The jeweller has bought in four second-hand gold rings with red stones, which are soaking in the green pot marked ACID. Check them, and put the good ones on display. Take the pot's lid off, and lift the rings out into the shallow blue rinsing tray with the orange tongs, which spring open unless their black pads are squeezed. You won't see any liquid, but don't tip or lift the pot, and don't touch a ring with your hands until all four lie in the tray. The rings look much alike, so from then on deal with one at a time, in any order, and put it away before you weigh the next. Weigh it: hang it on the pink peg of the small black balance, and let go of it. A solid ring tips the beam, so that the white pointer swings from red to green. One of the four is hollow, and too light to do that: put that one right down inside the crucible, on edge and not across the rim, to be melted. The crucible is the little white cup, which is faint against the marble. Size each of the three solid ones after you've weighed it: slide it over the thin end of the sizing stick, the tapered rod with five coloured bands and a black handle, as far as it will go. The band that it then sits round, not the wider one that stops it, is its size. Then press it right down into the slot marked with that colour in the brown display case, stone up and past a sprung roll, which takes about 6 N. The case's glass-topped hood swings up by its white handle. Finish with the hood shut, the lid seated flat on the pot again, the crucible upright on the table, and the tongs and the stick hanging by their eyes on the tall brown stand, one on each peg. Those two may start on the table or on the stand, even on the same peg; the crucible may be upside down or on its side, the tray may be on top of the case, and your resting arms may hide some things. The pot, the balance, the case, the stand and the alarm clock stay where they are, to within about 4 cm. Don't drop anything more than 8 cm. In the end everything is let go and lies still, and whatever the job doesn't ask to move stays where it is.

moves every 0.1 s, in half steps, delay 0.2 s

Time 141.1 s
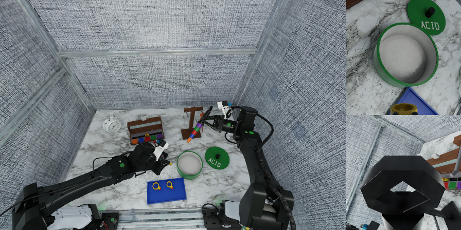C549 R531633357411512544530588536020 L492666321570563533566462435012

L566412543519512464490
L555418547516504474490
L551420551514500478490
L539430540515500481490
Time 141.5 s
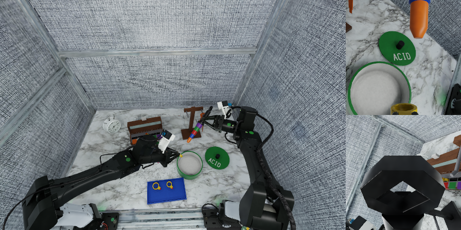C549 R531633357411512544530588536020 L503657326583547530552454428012

L524446530512498484490
L515458519511498488490
L514460518511500488490
L514460518511500488490
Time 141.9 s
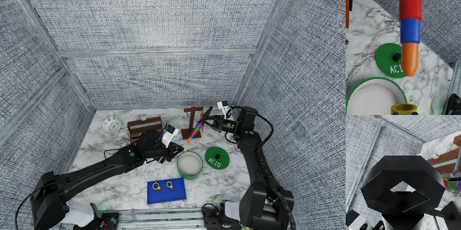C549 R531633357411512544530588536020 L507652330584544531551454427012

L512462516511500488490
L512466514509498490490
L509472508508500491490
L507480507507500493490
